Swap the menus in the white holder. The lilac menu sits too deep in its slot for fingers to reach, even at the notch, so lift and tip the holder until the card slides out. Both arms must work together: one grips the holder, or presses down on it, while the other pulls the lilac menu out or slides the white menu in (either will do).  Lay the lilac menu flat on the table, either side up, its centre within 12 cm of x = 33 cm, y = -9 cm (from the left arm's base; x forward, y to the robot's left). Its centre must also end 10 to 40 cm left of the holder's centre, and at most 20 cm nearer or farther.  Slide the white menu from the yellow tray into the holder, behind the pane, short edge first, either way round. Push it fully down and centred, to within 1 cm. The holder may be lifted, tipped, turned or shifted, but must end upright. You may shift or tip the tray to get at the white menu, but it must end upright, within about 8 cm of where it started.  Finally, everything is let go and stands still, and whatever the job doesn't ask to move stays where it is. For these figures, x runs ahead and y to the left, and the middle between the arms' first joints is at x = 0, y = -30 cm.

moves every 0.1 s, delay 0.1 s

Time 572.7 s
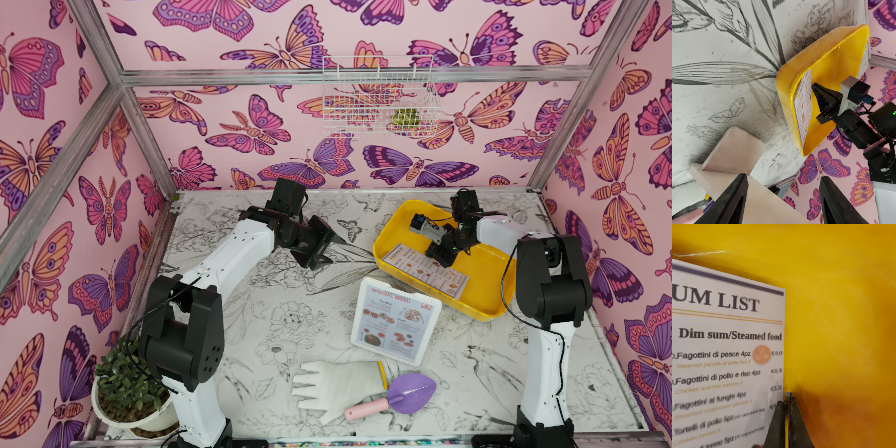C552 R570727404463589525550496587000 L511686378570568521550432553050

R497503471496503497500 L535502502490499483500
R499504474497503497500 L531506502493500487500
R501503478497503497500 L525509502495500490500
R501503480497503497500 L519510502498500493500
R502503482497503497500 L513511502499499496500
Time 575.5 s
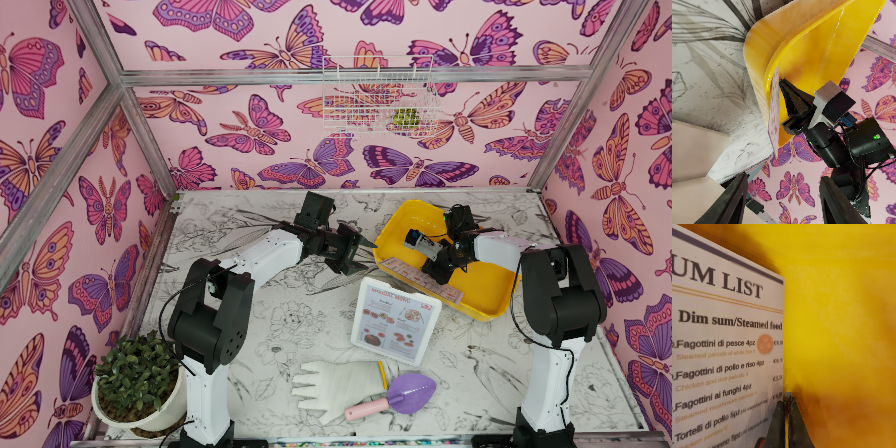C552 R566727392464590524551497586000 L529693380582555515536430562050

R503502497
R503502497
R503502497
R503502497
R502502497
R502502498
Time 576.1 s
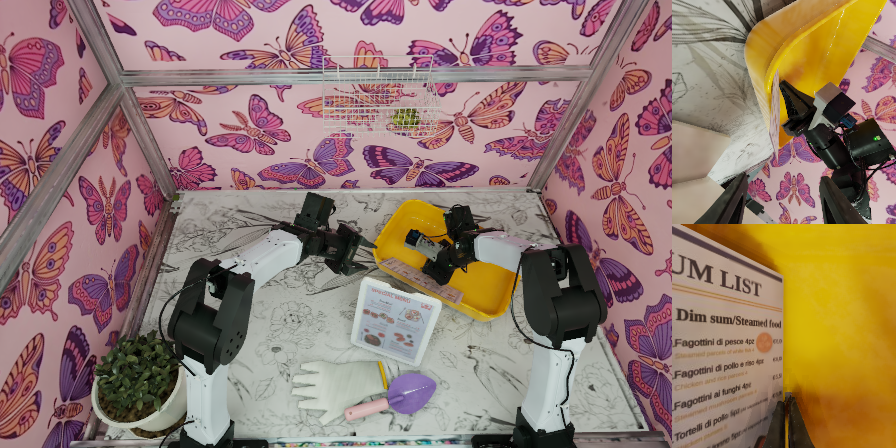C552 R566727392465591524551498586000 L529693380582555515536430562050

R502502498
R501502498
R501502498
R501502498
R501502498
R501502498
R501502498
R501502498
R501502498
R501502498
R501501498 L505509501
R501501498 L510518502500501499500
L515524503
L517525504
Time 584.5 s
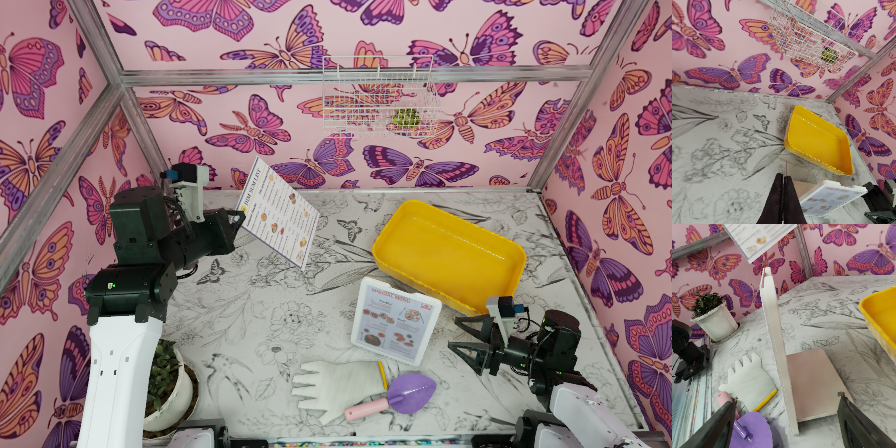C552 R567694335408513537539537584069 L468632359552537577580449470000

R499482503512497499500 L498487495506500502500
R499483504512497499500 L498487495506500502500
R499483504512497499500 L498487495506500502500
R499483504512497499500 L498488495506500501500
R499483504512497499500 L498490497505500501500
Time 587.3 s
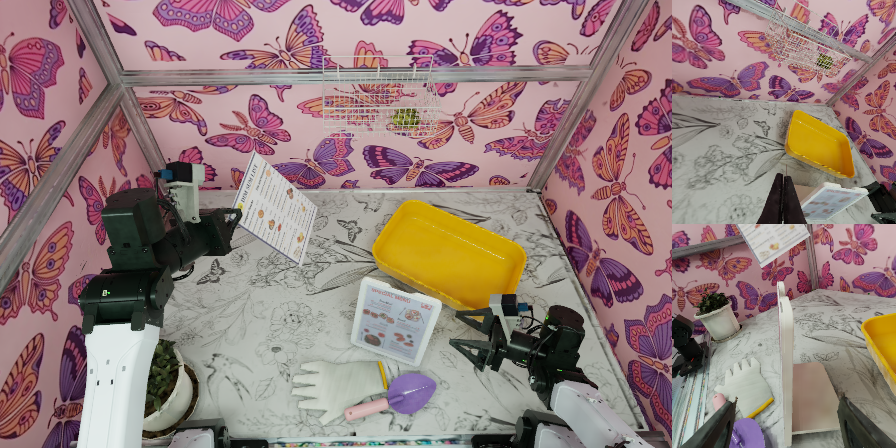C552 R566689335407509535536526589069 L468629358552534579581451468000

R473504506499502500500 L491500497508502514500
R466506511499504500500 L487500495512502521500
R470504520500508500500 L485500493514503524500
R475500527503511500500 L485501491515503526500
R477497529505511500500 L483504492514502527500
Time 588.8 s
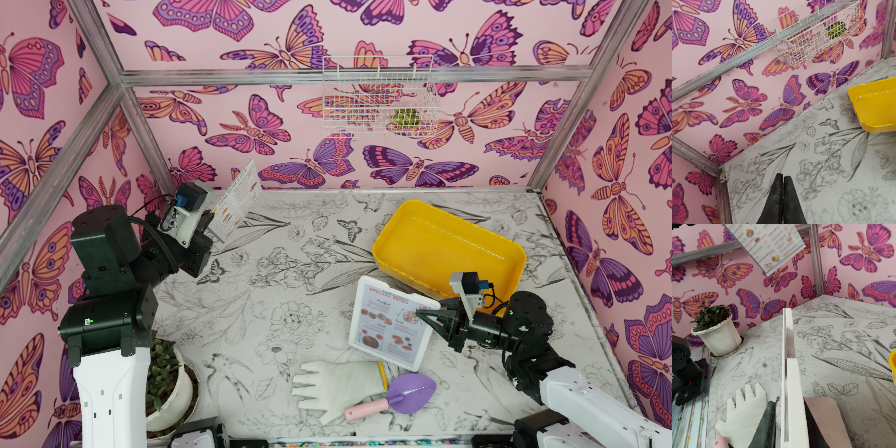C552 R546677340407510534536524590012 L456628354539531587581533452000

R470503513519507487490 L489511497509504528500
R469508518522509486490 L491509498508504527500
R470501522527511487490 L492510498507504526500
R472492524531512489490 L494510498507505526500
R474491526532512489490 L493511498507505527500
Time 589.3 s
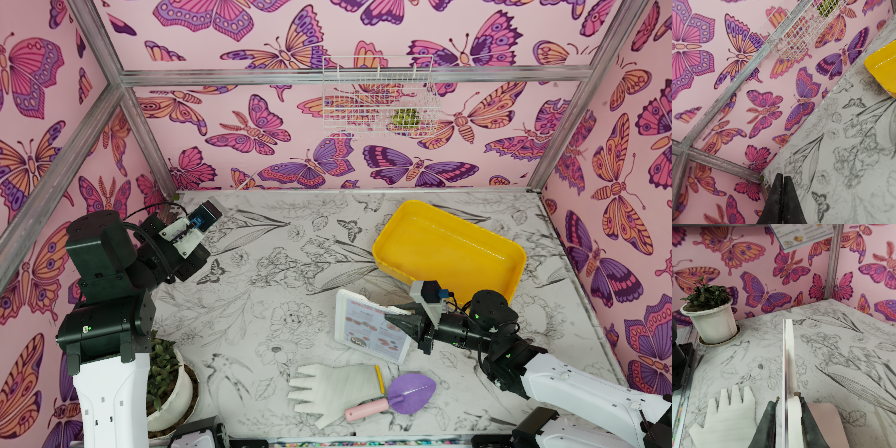C552 R530679339407517532533503594012 L454628353535531588563562453000

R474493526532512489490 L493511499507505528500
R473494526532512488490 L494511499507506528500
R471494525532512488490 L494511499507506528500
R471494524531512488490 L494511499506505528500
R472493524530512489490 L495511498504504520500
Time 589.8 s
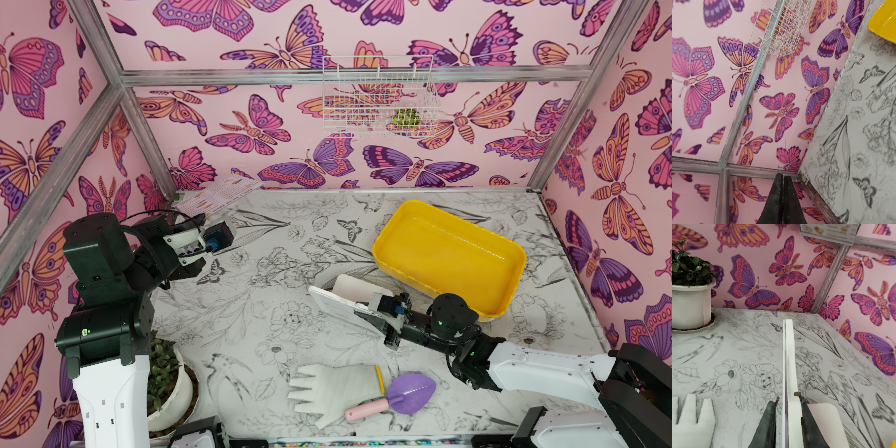C552 R515679342410518540533469589012 L452628353532531589535584458000

R473492524529511490490 L496511499501502512500
R473492523530511490490 L497511499499500506500
R471491522530510491490 L498511499498500503500
R469492521531509491490 L498511499
R468491520531508492490 L498511499
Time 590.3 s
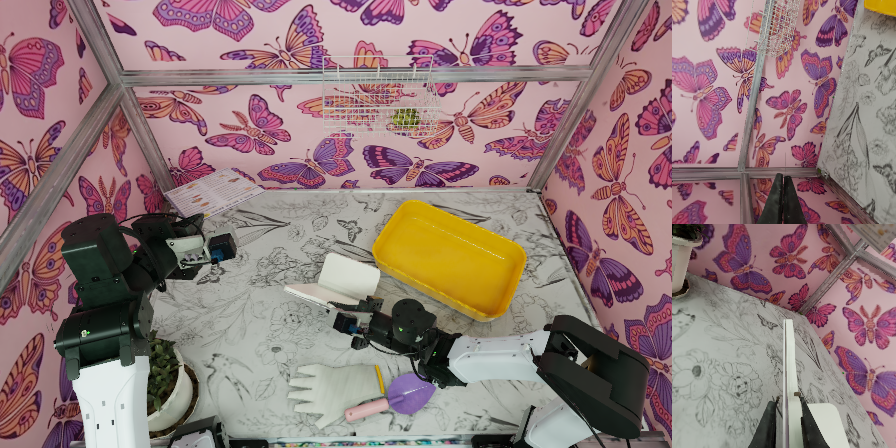C552 R501685345415522548528440575012 L451628353531531590521590461000

R469490519531508494490 L498511499497499500500
R470487518531508495490 L498511499497499500500
R469485518531507496490 L499510499497499499500
R468482518532507496490 L499508499
R466480518533506497490 L499508499
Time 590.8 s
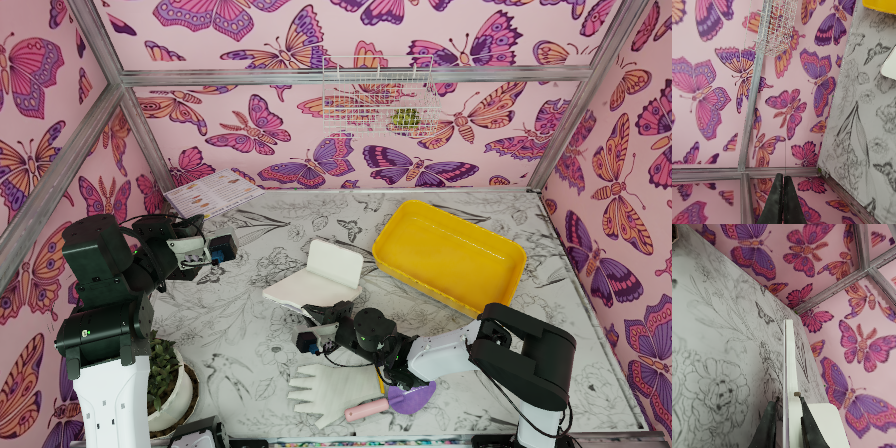C552 R487694347420523555515419557012 L450629353530532590520590461000

R465476517534506498490 L499508499
R464472517535506499490 L499508499
R464468516536506500490 L499508499
R476462514529506504490 L499507499
R480462513528506504490 L499505499
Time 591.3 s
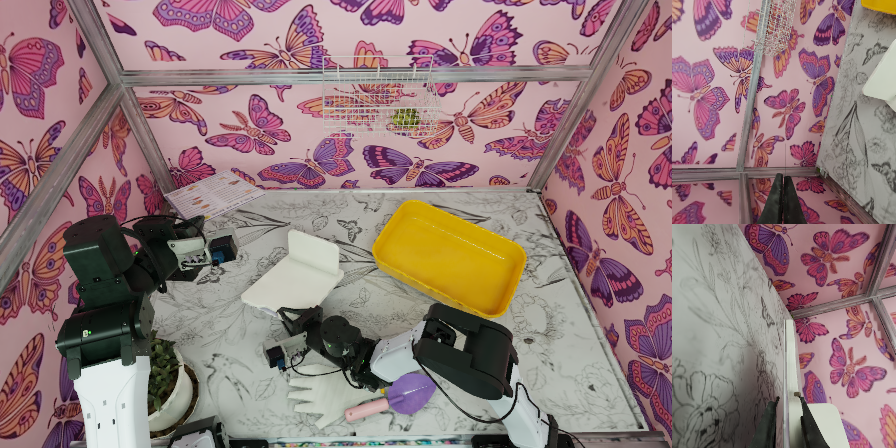C552 R472703349422521559500406533012 L450630353531532590520590461000

R482462513526506504490 L499504499
R480463514525506505490 L499503499
R482465511523505505490 L499503499
R486466509521505505490 L499502499
R488465509519505506490 L499502500
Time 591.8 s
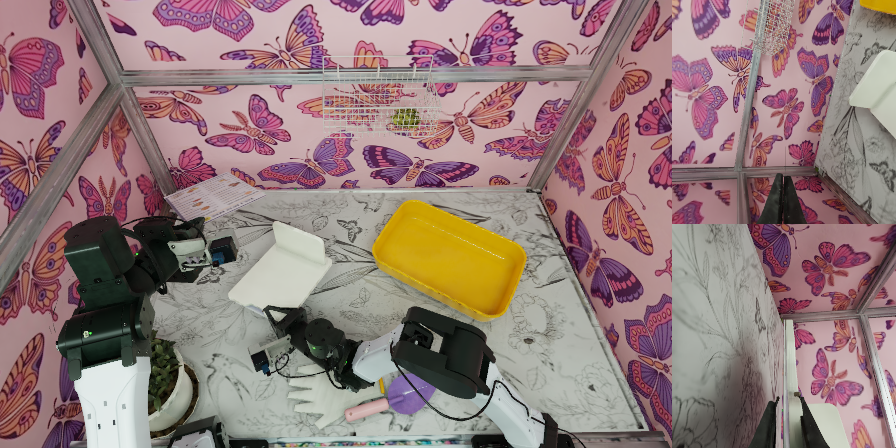C552 R465705351423516562493402516012 L450630353530533589521589460000

R490464509518505507490 L500502500
R491463508517505508490
R491463508517505508490
R491463507516504508490
R492462507515504508490
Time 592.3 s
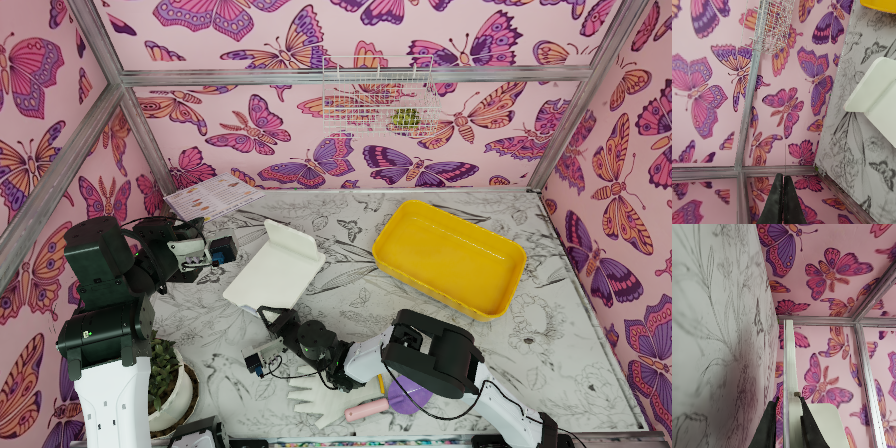C552 R460708352424514563488401507012 L450631353530533590521589460000

R495461507514504509490
R497461506513504510490
R498462506511504510490
R498463505511504510490
R498462505510504511490
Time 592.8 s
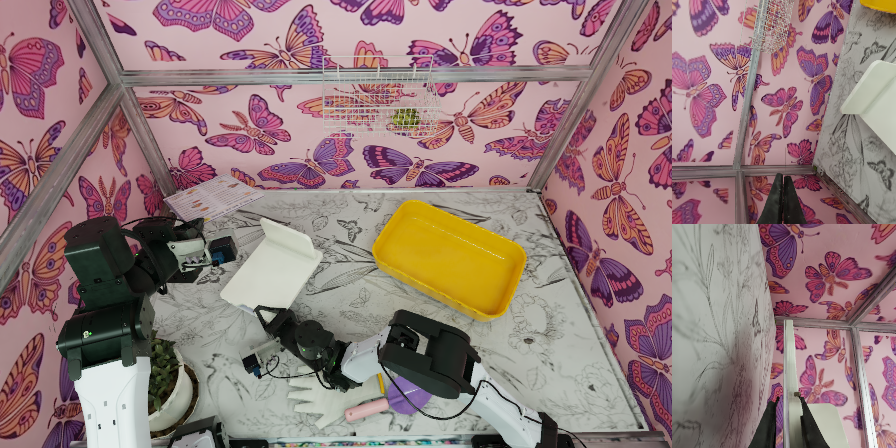C552 R460707352424513563487401504012 L450631353530534589522589460000

R498462505510504511490
R499462505510504511490
R499462506510504511490
R499462506510504511490
R499462506510504511490
R499462506510504511490
R499462506510504511490
R499464505510504511490
R500469503508503510490
R500477501505502508490
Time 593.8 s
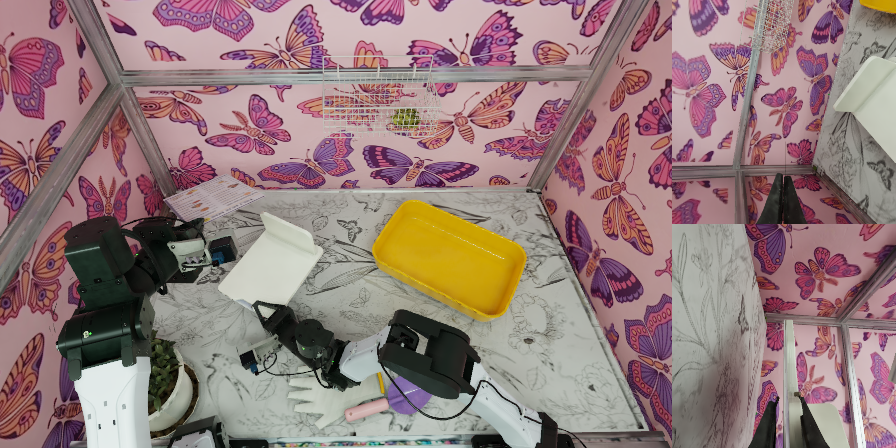C552 R459703353425507566490400499012 L450631353530534589522589459000

R501485500503501506490
R500487499503500505490
R500487499503500505490
R500487499503500505490
R500487499502500505490
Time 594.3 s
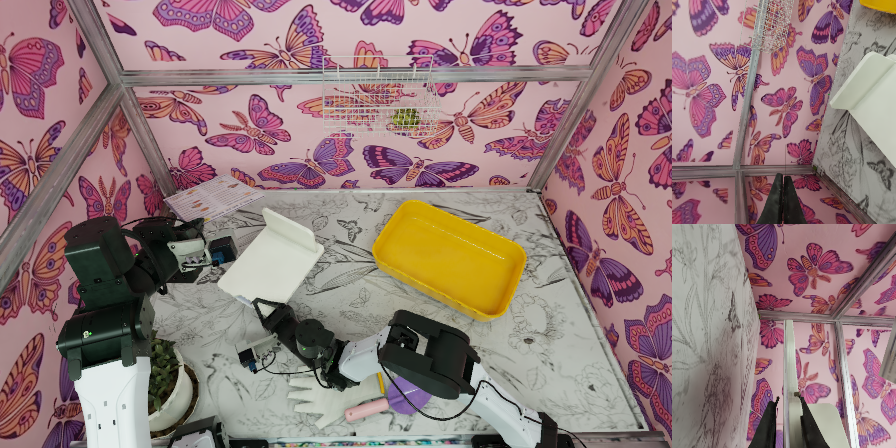C552 R459701353426504567492400497012 L450631353530534589522589459000

R500487499502500505490
R500487499502499505490
R499487498502499505490
R499488498502499505490
R499487498502499505490
R499487498502499505490
R504478500495500510490
R508468502489500514490
R512460503482500518490
R516450505479500520490
R517442506478500523490
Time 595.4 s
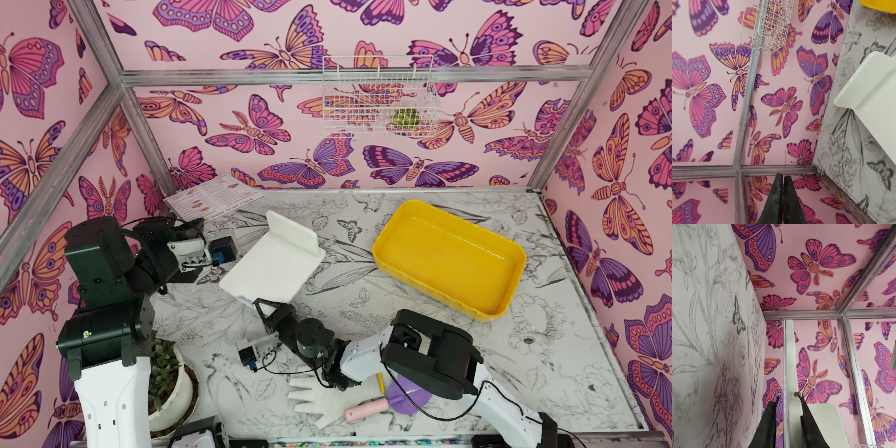C552 R460700353426508566497400508012 L450631353530534589522589459000

R517441507479500523490
R519447508477500522490
R520455508476500520490
R519461506475499520490
R518463505474499520490
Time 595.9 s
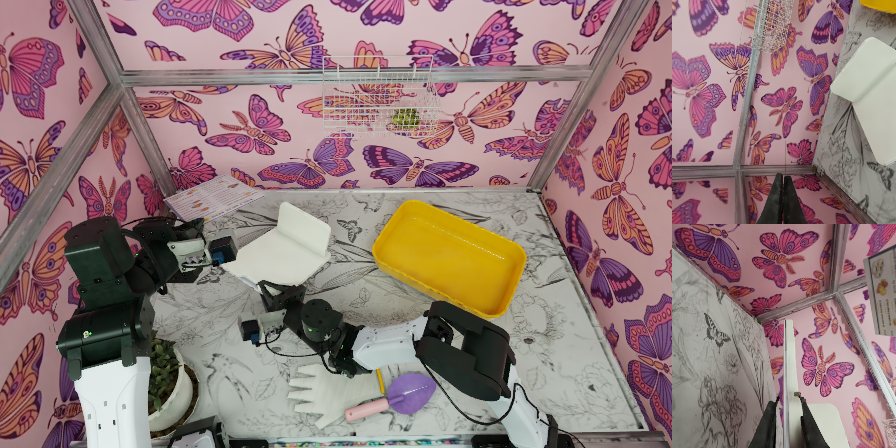C552 R466684357426508567520408533012 L450631353530534589522589459000

R517467503475498520490
R516470502476498519490
R516472502476498520490
R516473502475499520490
R517472502475499521490
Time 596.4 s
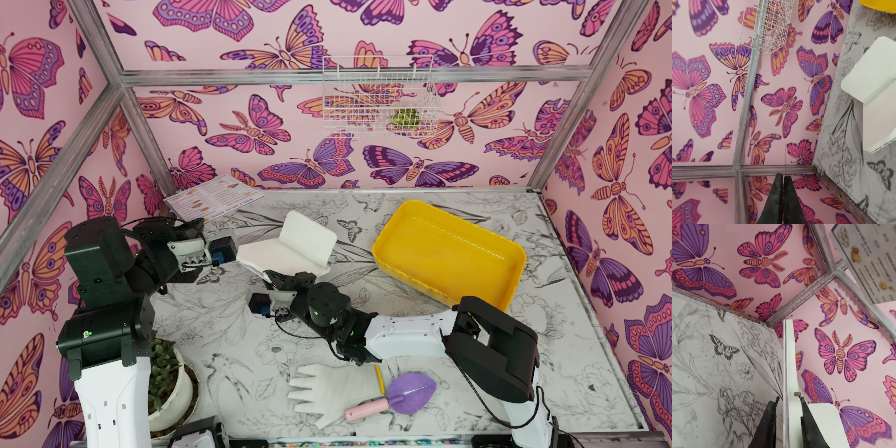C552 R470677359425513565536426557012 L450631353530534589522589459000

R517470502474499521490
R518468503475499522490
R517468503475499522490
R516470502475499523490
R515472501474499523490
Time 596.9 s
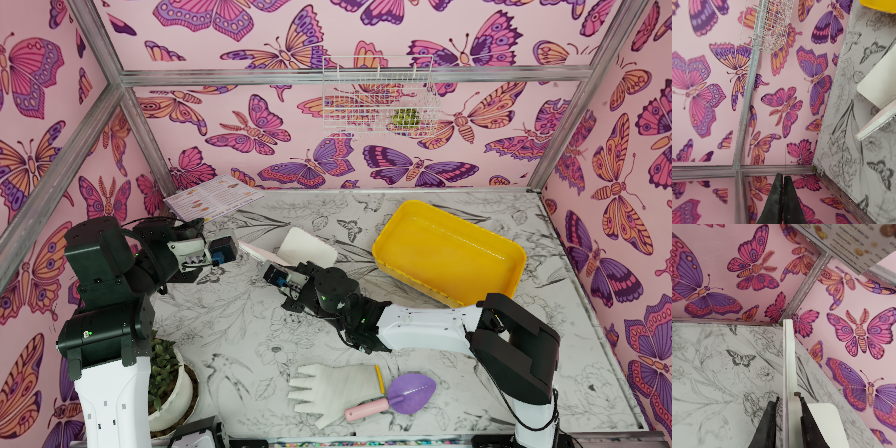C552 R474673362423517561549454574012 L450631353530534589522589459000

R513477499475499522490
R511481498475499522490
R510485498475500522490
R510487498475500523490
R511488498475500523490
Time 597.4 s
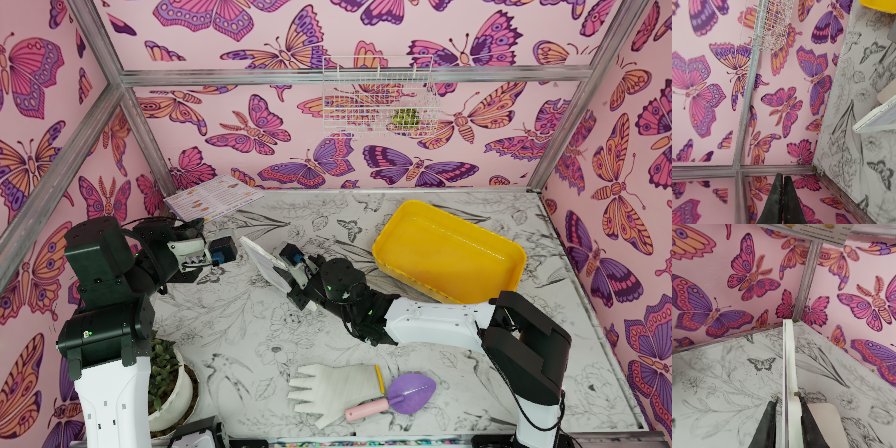C552 R477673363420520557555486582012 L450631353530534589522589459000

R511486499474500524490
R510487499478500523490
R509489499482500521490
R507496498488500517490
R505503498492499514490
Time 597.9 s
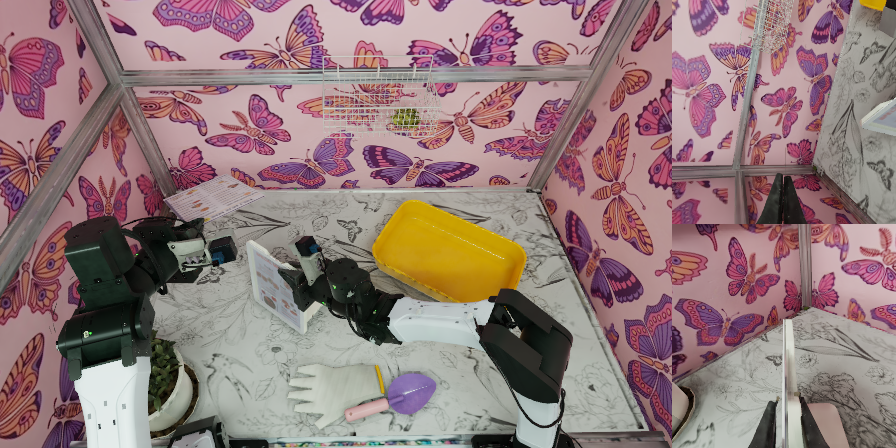C552 R479678364419521554558516580012 L450631353530534589522589459000

R504506498495499511490
R503508499496499509490
R503510500496499507490
R503512501496499506490
R504514500495499504540
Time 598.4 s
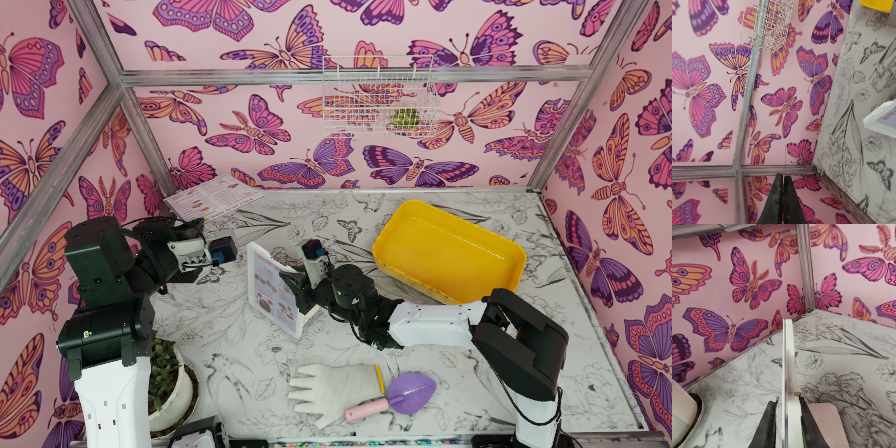C552 R480680363417516554556521580012 L450631353530534589522589459000

R505516500494499503540
R506521499492499499538
R507531498490499495511
R509538497488499492505
R510541496487500491500
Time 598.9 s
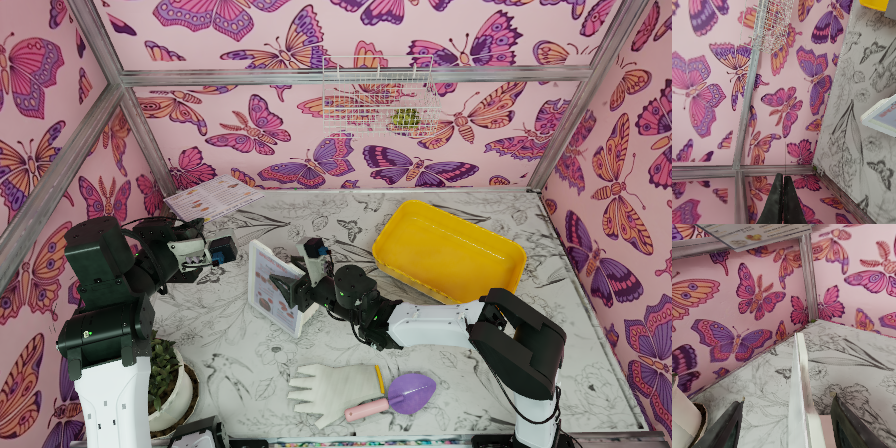C552 R479677363416510554554522581060 L450631353530534589522589459000

R513546492488500491500
R517549487489501492500
R519550484490501493500
R518540485492502496500
R514530485494502499500
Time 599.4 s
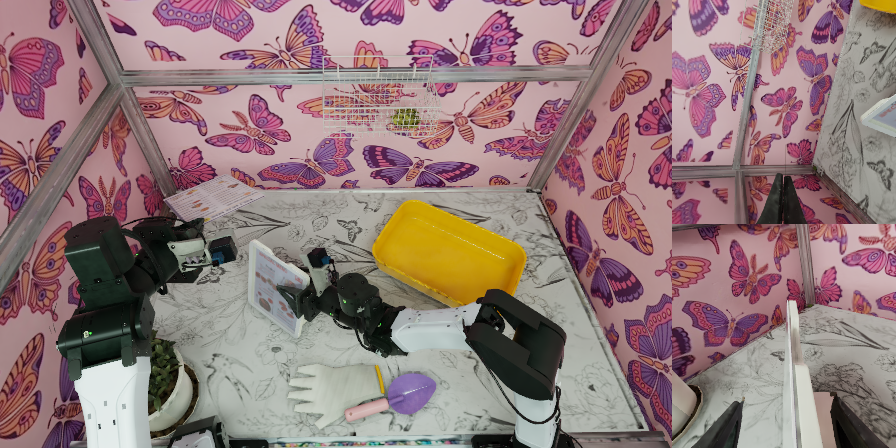C552 R482686361417517553556522580060 L450631353530534589522589459000

R511522488495501499500
R511521490495501500500
R511522491494501499500
R512524490494502499500
R511526488494501498500
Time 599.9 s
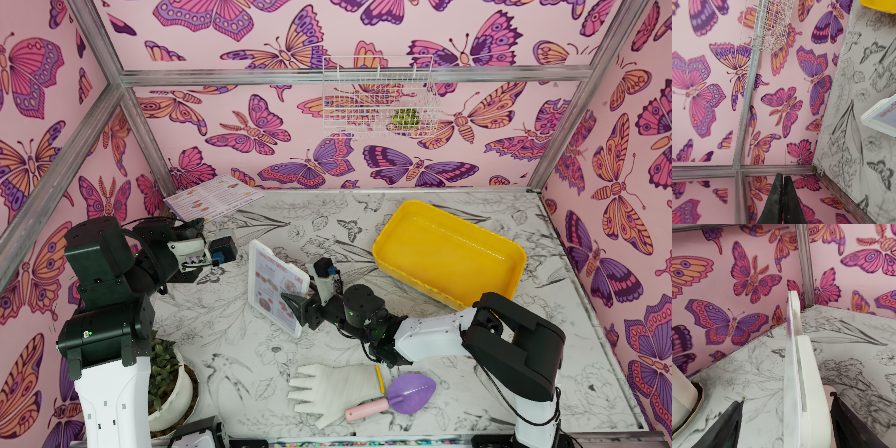C552 R484688358417513554556522580060 L450631353530534589522589459000

R510525490494501498500
R510523491494501499500
R509522492495501500500
R508523492494501499500
R507525493494500498500
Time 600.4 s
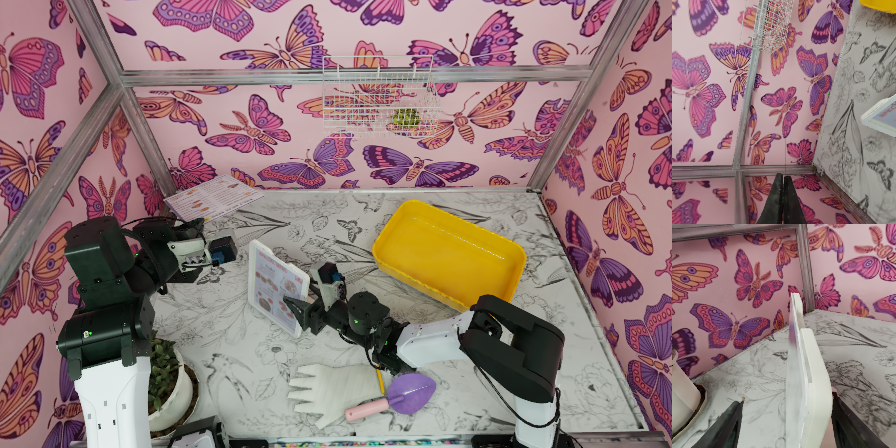C552 R486687356417509555556522580060 L450631353530534589522589459000

R507528494493500497500
R508531495492500495500
R507533495491500494500
R507534495491500494500
R507533496491500494500
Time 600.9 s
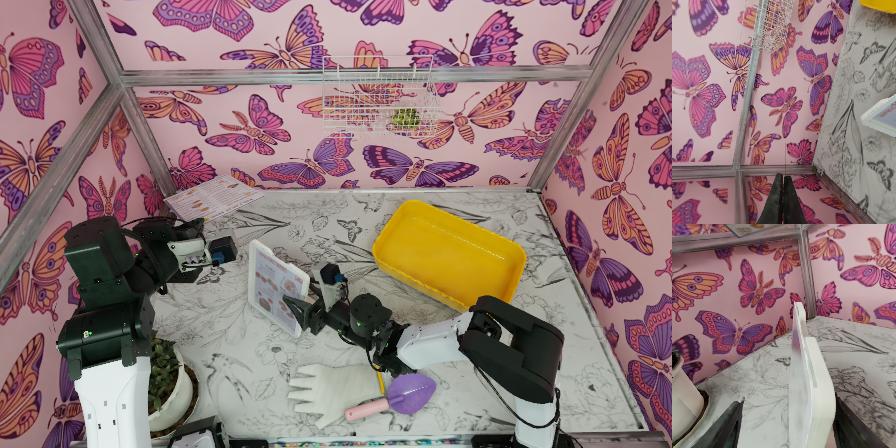C552 R486685356417505555555522581060 L450631353530534589522589459000

R507534495491500494500
R507534495491500494500
R507534496491500494500
R507534496491500493500
R507535496491500493500
R507535495491500493500
R500500500500500500500
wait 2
R502509499497500498500
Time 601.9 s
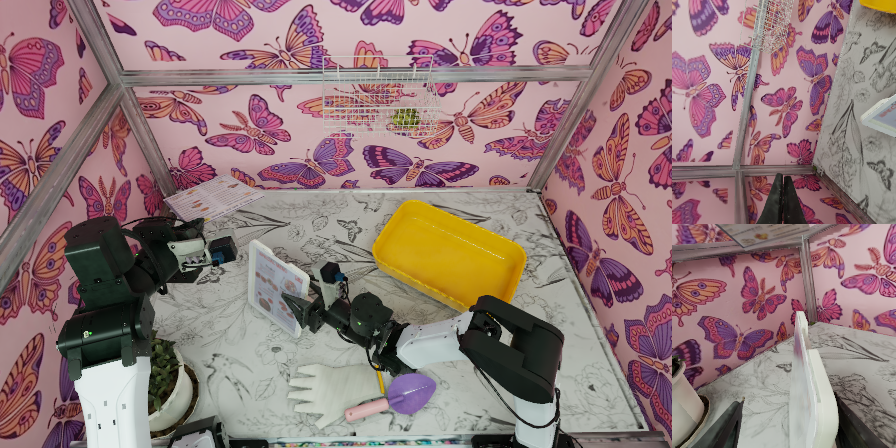C552 R485682356417501555554521581060 L450631353530534589522589459000

R502515498495500497500
R503516498495500497500
R503515498495500497500
R501523502493500496500
R498537508489500494500
R496545511487500493500
R498544509488500492500
R502539505489500492500
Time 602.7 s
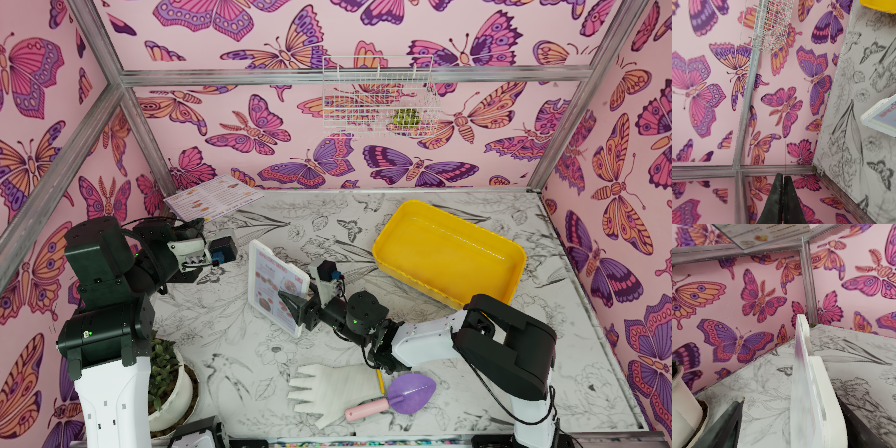C552 R483684357417502556555522581060 L450631353530534589522589459000

R504529503491500494500
R504524503492499495500
R504523503492499496500
R504523503492499496500
R504523502492499496500
R503523501492499496500
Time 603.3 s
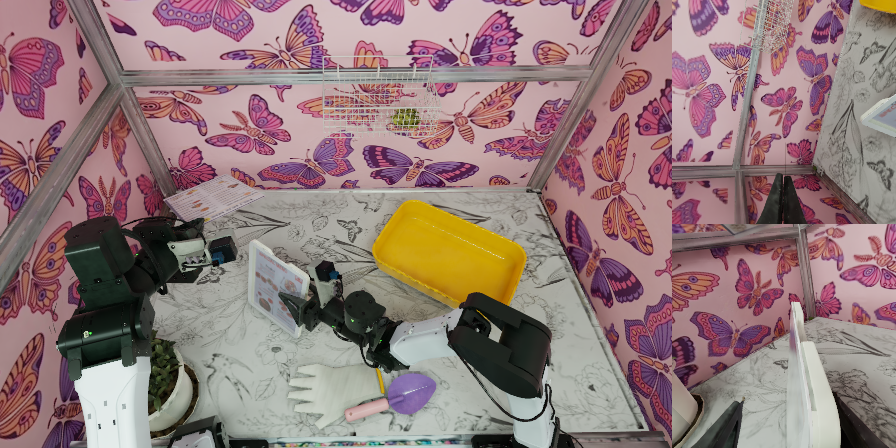C552 R483686358417504556555522580060 L450631353530534589522589459000

R503523501492499496500
R503523501492499496500
R503523501492499496500
R503523501492499495500
R503522501493500496500
R503518500495500496500
R502515499496500497500
R502513499497500497500
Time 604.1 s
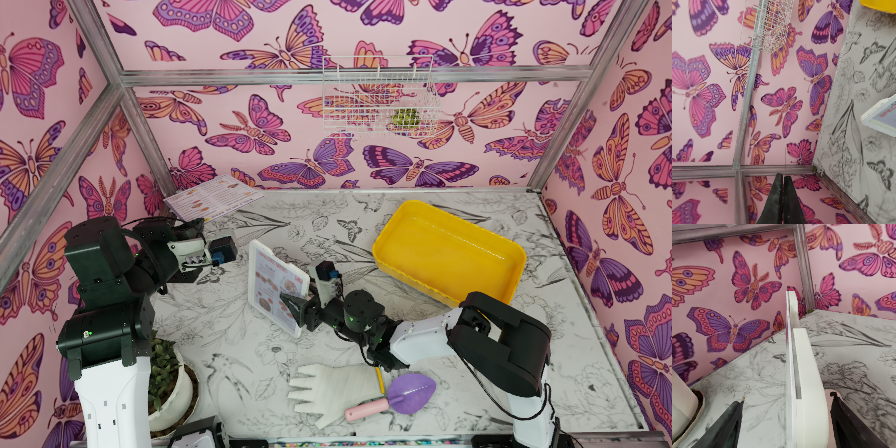C552 R483689359417508555555525579060 L450631353530534589522589459000

R502512499497500498500
R502511499497500498500
R502512499497500498500
R502512499498500497500
R502511500498500497500
R502511499498500497500
R502512499498500497500
R502511499498500498500
R502511499498500498500
R502511499498500497500
R502511500498500498500
R502510499498500498500
R502513499498500498500
R502514499498500498500
R503516499498500498500
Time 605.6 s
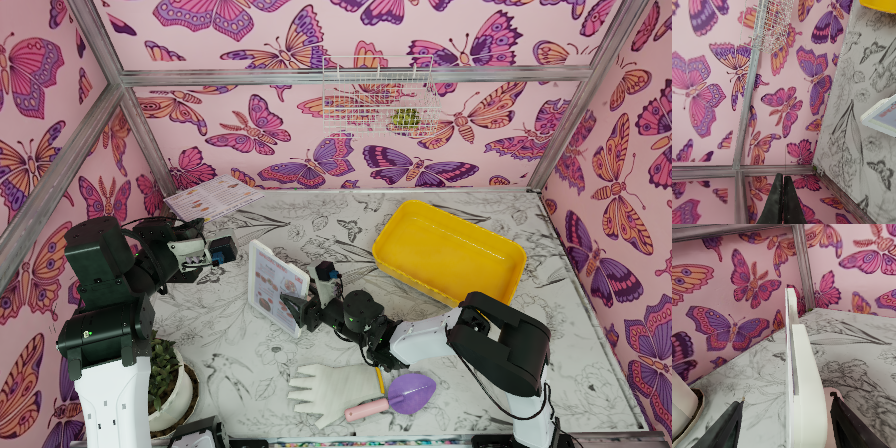C552 R483690359417509555556526579060 L450631353530534589522589459000

R503514499
R503511499499500499460
R503509499499500499460
R503508499499500499460
R503508499499500499479
